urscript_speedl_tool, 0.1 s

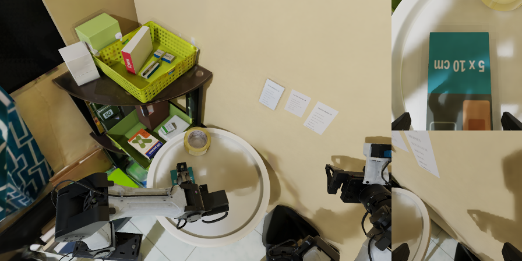R 397 566 244, 4 55 83, 100 0 -5, 95. L -25 804 256, -12 85 52, 98 2 20, 94. Camera 960, 1 84 53, 100 -1 0

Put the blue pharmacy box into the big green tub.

speedl(in_tool([0.000, 0.000, 0.000, 0.00, 0.00, 0.00]), a=5) # right
rq_move(0) # right
speedl(in_tool([-0.024, 0.025, 0.059, -0.06, -0.01, -0.02]), a=5) # left
rq_move(0) # left
